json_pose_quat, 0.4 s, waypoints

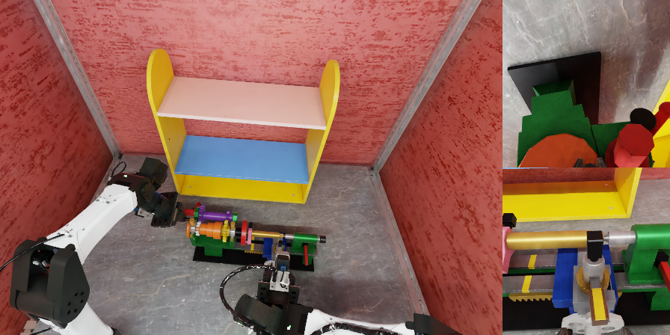R 217 -119 148, 92 -8 -38, -8 -100 1, 34. L 353 178 153, 18 -40 -90, 98 -5 21, 9. Camera -60 -33 882, 66 0 -75, 4 -100 3
{"right": {"position": [0.217, -0.119, 0.148], "rotation": [0.026, 0.831, -0.030, 0.556], "gripper": 0.034}, "left": {"position": [0.353, 0.178, 0.153], "rotation": [0.211, 0.721, 0.657, -0.070], "gripper": 0.009}}

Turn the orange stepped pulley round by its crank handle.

{"left": {"position": [0.336, 0.177, 0.162], "rotation": [0.232, 0.728, 0.642, -0.065], "gripper": 0.000}}
